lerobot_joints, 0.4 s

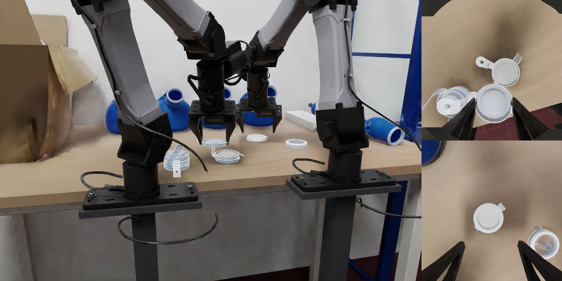R joints 15 102 62 -31 15 31, 372 -140 46, 35 -16 -92, -32 -95 4, 90. L joints -50 72 40 -40 -10 -31, 188 30 69, 33 -11 -94, -30 -95 0, 61. Camera -577 173 276, 95 -17 -26, -17 -98 0
{"right_j1.pos": 14.9, "right_j2.pos": 101.6, "right_j3.pos": 62.1, "right_j4.pos": -31.4, "right_j5.pos": 15.0, "right_j6.pos": 30.7, "right_grip.pos": 98, "left_j1.pos": -50.2, "left_j2.pos": 72.2, "left_j3.pos": 40.2, "left_j4.pos": -40.1, "left_j5.pos": -10.0, "left_j6.pos": -31.2, "left_grip.pos": 66}

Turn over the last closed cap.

{"right_j1.pos": 12.4, "right_j2.pos": 105.0, "right_j3.pos": 65.1, "right_j4.pos": -27.5, "right_j5.pos": 12.9, "right_j6.pos": 27.0, "right_grip.pos": 98, "left_j1.pos": -54.5, "left_j2.pos": 77.4, "left_j3.pos": 44.4, "left_j4.pos": -37.3, "left_j5.pos": -14.9, "left_j6.pos": -37.2, "left_grip.pos": 55}
